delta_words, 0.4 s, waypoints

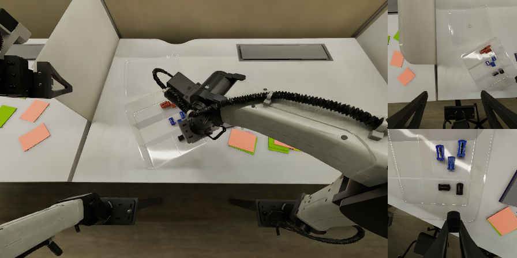R 2 447 182, -13 99 10, 88 7 48, 18. L -340 257 222, 3 89 46, 100 -1 -4, 94. Camera 554, -1 91 41, 100 1 0

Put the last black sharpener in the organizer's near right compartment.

R left 19 down 47 away 3 tipnear 3 cw 2 tipright 4 close 13 L right 0 tipaway 0
